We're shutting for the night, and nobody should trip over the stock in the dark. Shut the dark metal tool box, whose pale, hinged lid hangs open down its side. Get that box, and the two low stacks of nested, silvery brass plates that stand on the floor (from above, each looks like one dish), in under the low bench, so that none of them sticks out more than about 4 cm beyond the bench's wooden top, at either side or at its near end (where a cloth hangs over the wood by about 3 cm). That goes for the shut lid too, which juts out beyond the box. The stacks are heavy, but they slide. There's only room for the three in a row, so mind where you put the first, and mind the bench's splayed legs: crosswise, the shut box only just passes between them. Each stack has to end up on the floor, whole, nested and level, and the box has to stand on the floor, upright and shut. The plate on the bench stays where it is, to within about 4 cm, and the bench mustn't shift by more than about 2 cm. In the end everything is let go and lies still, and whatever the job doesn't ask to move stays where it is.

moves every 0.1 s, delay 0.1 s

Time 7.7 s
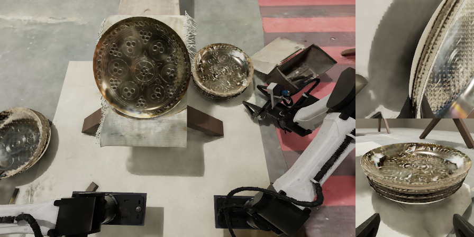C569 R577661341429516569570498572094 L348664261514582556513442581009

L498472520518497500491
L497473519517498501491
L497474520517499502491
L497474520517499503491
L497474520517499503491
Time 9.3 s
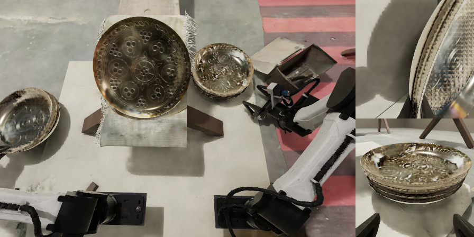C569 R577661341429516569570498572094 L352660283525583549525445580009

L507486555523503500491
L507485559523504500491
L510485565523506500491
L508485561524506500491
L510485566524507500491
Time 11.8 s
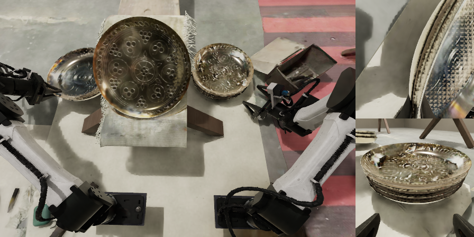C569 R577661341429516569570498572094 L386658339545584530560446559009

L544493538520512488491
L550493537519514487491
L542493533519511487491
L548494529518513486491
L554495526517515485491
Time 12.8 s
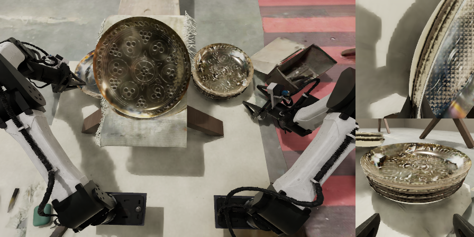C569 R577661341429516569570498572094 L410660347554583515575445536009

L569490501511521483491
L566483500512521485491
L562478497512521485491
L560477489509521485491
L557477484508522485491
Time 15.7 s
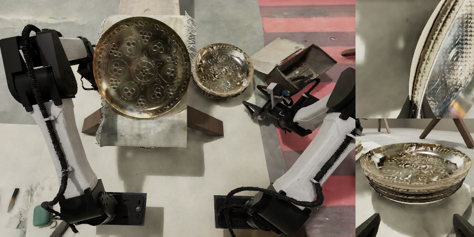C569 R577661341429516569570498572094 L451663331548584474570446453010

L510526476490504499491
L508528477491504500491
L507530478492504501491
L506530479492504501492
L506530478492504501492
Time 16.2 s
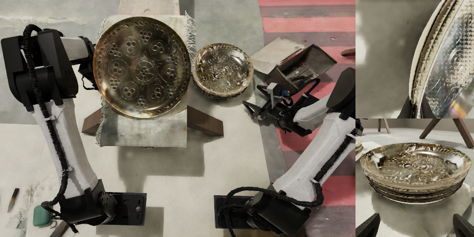C569 R577661341429516569570498572094 L451664332547584475570447452009

L506530478492504501492
L506530477492504501492
L506530477491504501492
L505530477491504501492
L505529476491504501492
L505529476491503501492
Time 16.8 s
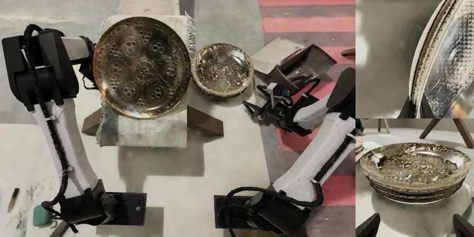C569 R577661341429516569570498572094 L452664333547585476570448451009

L504527476491503501492
L504522476490504500492
L503516480492504500492
L501513482493505501492
L501513482493505501492
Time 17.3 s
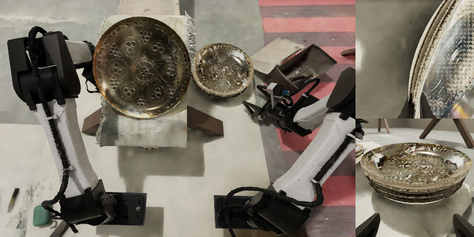C569 R577661341429516569570498572094 L452668331547584475570446453009

L500509492497502501514
L499504501500500500512
L499502501500500501529
L494503503501500503520
L487498506502501504513
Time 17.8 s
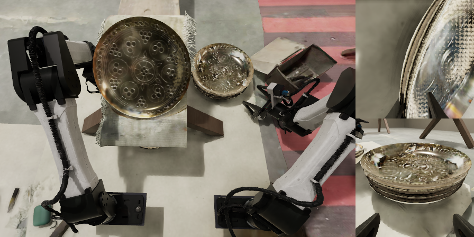C569 R577661341429516569570498572094 L455666330552581473568441456039

L478493510503501507500
L470485513503502507500
L462479516503502507500
L447477520500486505500
L432482522497470504500
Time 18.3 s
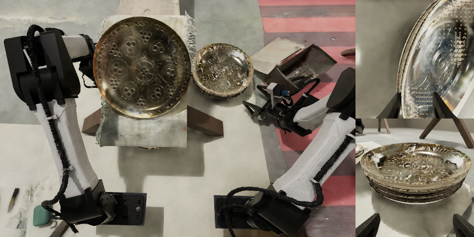C569 R577661341429516569570498572094 L454659334554580474567440456042

R495503506 L417489524495457503500
R490506511499499500500 L410495526494450502500
R487507513 L418502524494454501500
R485510514 L429507521493460500500
R489509514 L440511518494467501500
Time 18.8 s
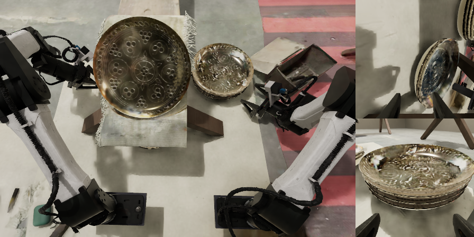C569 R575661343428515568569499573094 L429647342568573505573432497042

R492506514 L448513517495473502500
R497504512 L459516511496482505500
R499504509 L466520508498490508500
R501505507 L471524503498494509500
R501506505 L472526502498497511500
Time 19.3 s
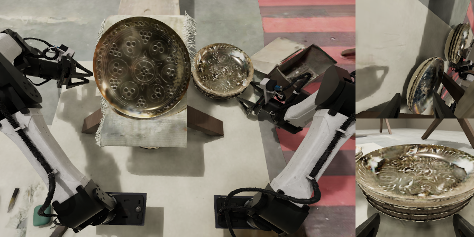C569 R572662345428515568568500573094 L421643346571567519564426519042

R500506504 L471526501499498512500
R500506504 L471527501499498512500
R499505503 L473525500499499512500
R499503503 L476521501501500513500
R500501502 L481515504502502512500
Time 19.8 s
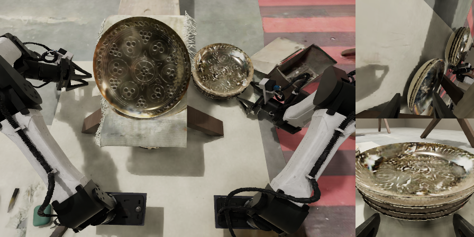C569 R572663346429516568569499572094 L418647345571568520563426524042

L487510504502502511500
L491507503502502508500
L495505502501502505500
L499502501
hold
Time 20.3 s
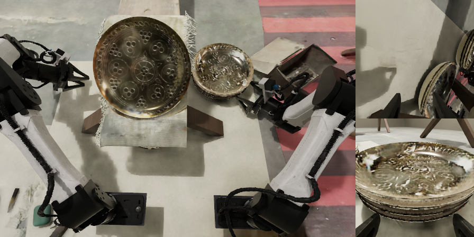C569 R572663347429516569569499572094 L414650346564574520570433522042

hold
hold
hold
R495499501500499500500
R490498502501498500500
R486497501501497500500
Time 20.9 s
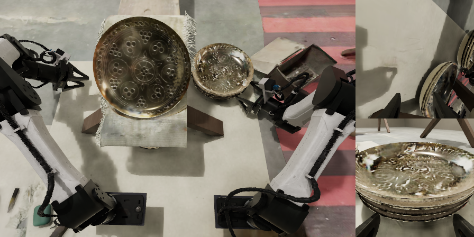C569 R572663347429516568569499572094 L413650346564574520571433522042

R484497500501496500500
R481497498501495501500
R478496497501494501500
R469496502501494501500
R461496508501494501500
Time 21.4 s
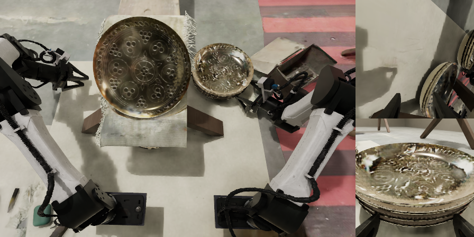C569 R571663347429516569569497572094 L413650346564574520571433522042

R455495513502494501500
R451495515501493501500
R449495518501493501500
R444494519501491502500
R441494522501492502500
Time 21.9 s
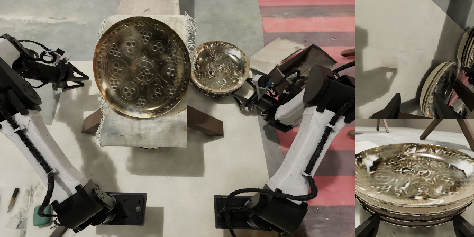C569 R565662352430515570570496571094 L413650346564574520571433522042

R442494523501492501500
R445494519501492501500
R440493522502492502500
R439492521502492501500
R444493518502492501500
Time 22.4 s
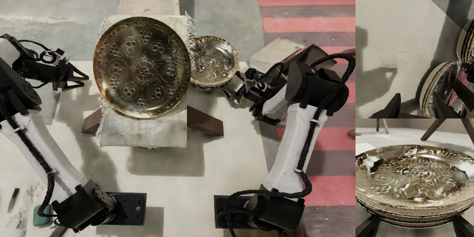C569 R555662359429515569569497572095 L413650346564574520571433522042

R448492517503492501500
R449491517503492501500
R448490516503493501500
R446489515503493501500
R446489517504493501500
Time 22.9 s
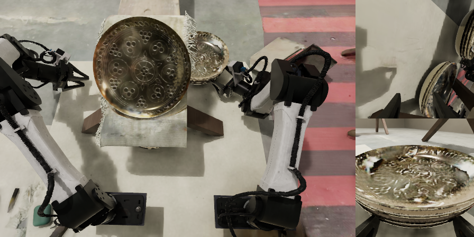C569 R546662366429515569570498572095 L414650346564574520571433522042

R446489519504493501500
R445488521505493500500
R445487521504493500500
R439486523505494500500
R440485522504495500500
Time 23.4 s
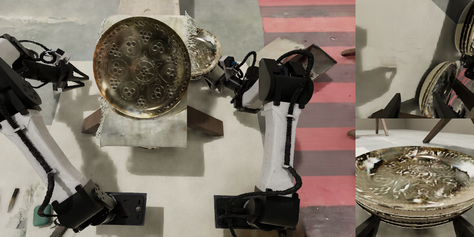C569 R536662373429514569570498572095 L414650346564574520571433522042

R442485518504495500500
R447484518505495501500
R448483518505496501500
R448482518505496501500
R447482519505497501500
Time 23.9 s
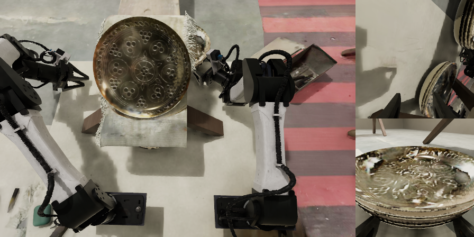C569 R526662379430515570571498571094 L414650346564574520571433522042

R436480522505496501500
R441480521505497501500
R443480515504498500500
R452480510505497501500
R457479507505495501500
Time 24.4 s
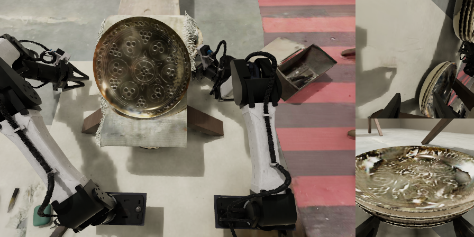C569 R517662385433515573573498568094 L414650346564574520571433522042

R457479507505495501500
R456479505505495501500
R456479504506495502500
R455479503506495502500
R456478503506494502500
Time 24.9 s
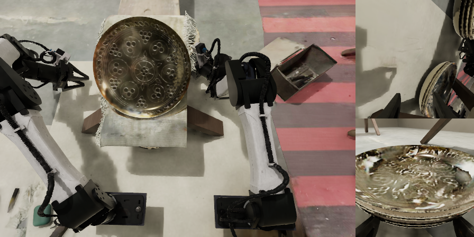C569 R514662387435516574575498567095 L414650346564574520571433522042

R457478503506494502500
R458478503506494502500
R460478501506493502500
R461478499506493502500
R463478498506493502500
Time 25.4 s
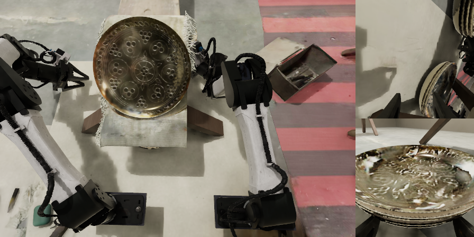C569 R512663389436516575576498565095 L414650346564574520571433522042

R463478496506492502500
R500500500500500500500
hold
R498499500
R497499500
R497499500
R497499499
R497500499
R497500499
R498499499
R498499500
R497499499
R497499499
R496492503503500500500
R495484507505501500500
R494477510507501501500
R493470514509502501500
R489470518509503501500
R486470523509504501500
R483469527509505502500
R480469529509506502500
R479469530509507502500
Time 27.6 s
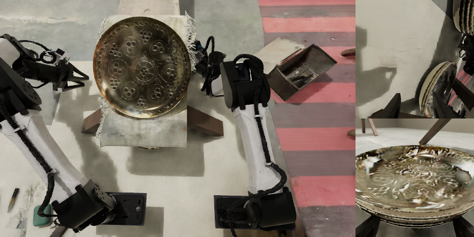C569 R510662391436516575576498565095 L414650346564574520571433522042

R478469529508507502500
R478468530508507502500
R478468529508508502500
R479468529508508502500
R477468528508508503500
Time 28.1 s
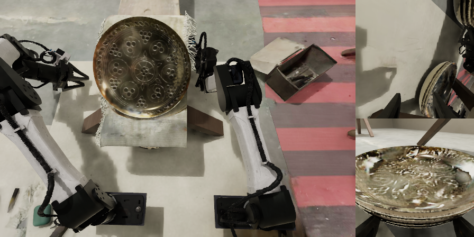C569 R505662397438515577578498563095 L414650346564574520571433522042

R482468524508507502500
R481468522507507502500
R483468521507507502500
R483468521508506503500
R486468518508506503500
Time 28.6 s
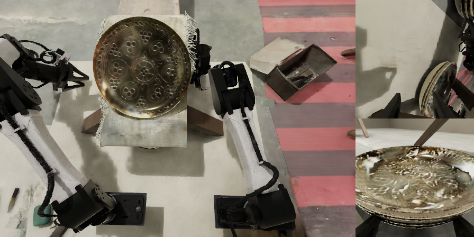C569 R500662402441515580580498560095 L414650346564574520571433522042

R488468517508505503500
R488468517507505502500
R486468518507505502500
R486467519507506502500
R488468517507506503500
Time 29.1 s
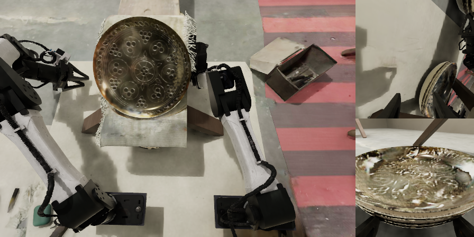C569 R498662404443515580581498558094 L414650346564574520571433522042

R490468515508505503500
R492468512508505503500
R491468511508504503500
R492468510508504503500
R500500500500500500500
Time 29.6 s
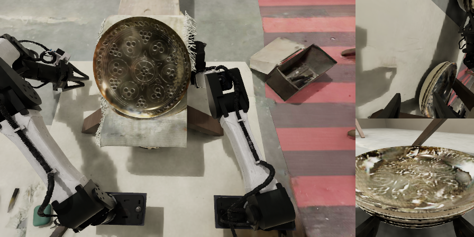C569 R497662406443515581582498557094 L414650346564574520571433522042

hold
R500499499
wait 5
R510498491
R520498483
R538485480498503498500
R550461487498506498500
R565454491497509496500
R571445496499510496500
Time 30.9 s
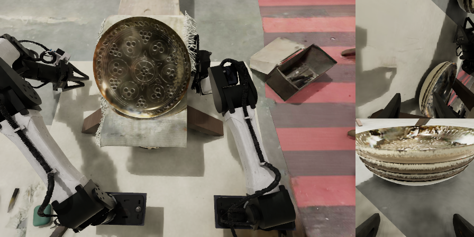C569 R509669393448530580584503554094 L414650346564574520571433522042

R567440498487514506500
R560442496473517516500
R559447490461525525495
R561455481453532531495
R566465470449539533489
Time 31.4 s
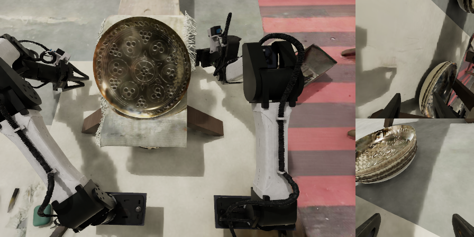C569 R534652391461548579592530526090 L414650346564574520571433522042

R571474461446546533492
R574477453447552532487
R576473451450557529491
R577464452456562526487
R578456451460565522492
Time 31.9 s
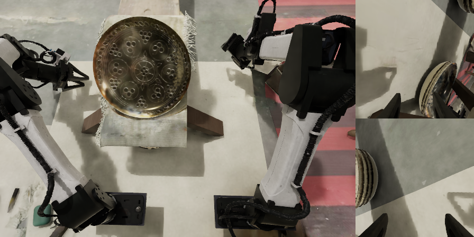C569 R561646377479580556565554447070 L414650346564574520571433522042

R577456446463568519487
R577460442465570516491
R573469438467570512488
R570475436468569509492
R561485440471562505495
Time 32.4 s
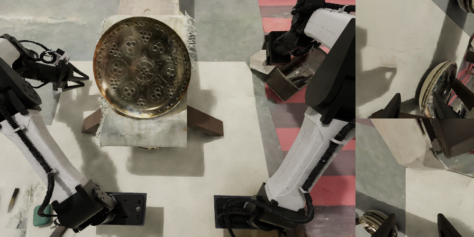C569 R587636364495594533497533406053 L414650346564574520571433522042

R554497444472556503500
R542516448473547502500
R534528450473540501500
R527529454475532500500
R525523461478527498500
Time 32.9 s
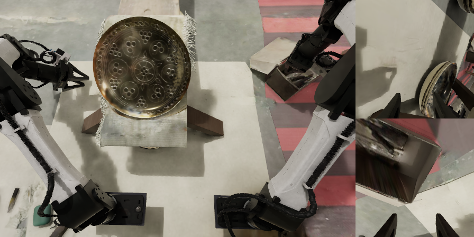C569 R606638351504600507438508422050 L414650346564574520571433522042

R518511469484518498500
R512503474487511498500
R506497477490506499500
R505496481491504499500
R504497482492503499500
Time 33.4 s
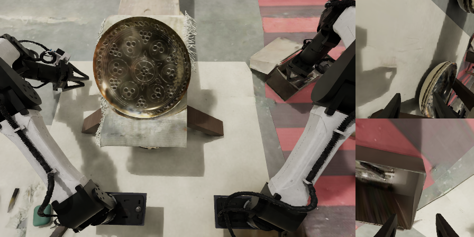C569 R609641348506600499429504430050 L414650346564574520571433522042

R504497482492503499500
R503499484493502500500
R502499487494502500500
R501500491496501501500
R499501495
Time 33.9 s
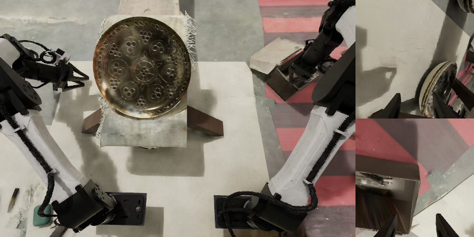C569 R611640344507599493427500432050 L414650346564574520571433522042

R498501498
hold
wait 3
R501509502500500498500
R503517503499500497500
R505527502495500494500
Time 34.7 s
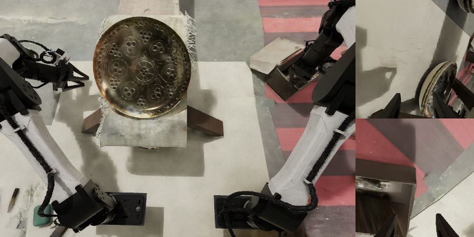C569 R611641343507599491427499432050 L414650346564574520571433522042

R505534501492500491500
R507532501492500489486
R505525502493499489486
R504514505496499490484
R504510506498499491491
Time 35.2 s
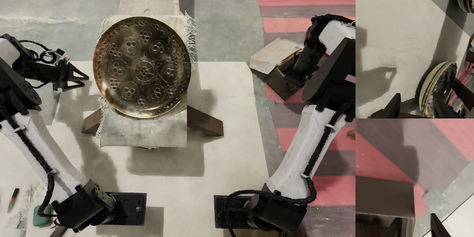C569 R613654340515596478426496433033 L414650346564574520571433522042

R503505505499499493467
R501502505500499495471
R500501506501499496490
R494501504499495500500
R494501504499495500500
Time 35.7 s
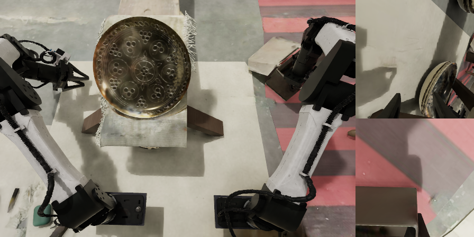C569 R615655341519595477423500436002 L414650346564574520571433522042

R493501504499495500500
R485499511502494503498
R476499518505493506498
R468497524504491508498
R460496529504489511498
R461495530505484510498
R462494530507480510498
R463496531508475510498
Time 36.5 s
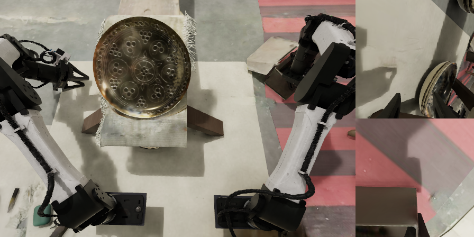C569 R614655343521595475425499434002 L414650346564574520571433522042

R465496532509470510498
R465494533509467510498
R463491534509465510498
R462491537509465510498
R462490539509464511498
